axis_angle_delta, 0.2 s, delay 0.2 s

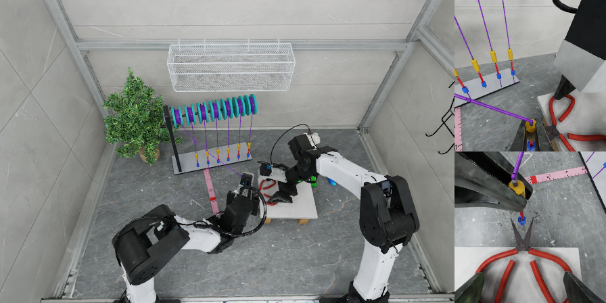R 356 -84 104, 1 62 -78, 100 -2 0, 84. L 349 -9 140, 91 -33 -24, -34 -94 1, 11. Camera -120 71 895, 64 -1 -77, -1 -100 0

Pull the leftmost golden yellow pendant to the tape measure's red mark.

right position: 0.0 0.0 0.0; rotation: -0.59 0.75 -0.31 0.2; gripper: 7.6
left position: 0.2 -1.5 -0.6; rotation: 0.60 0.79 -0.13 1.6; gripper: 0.7
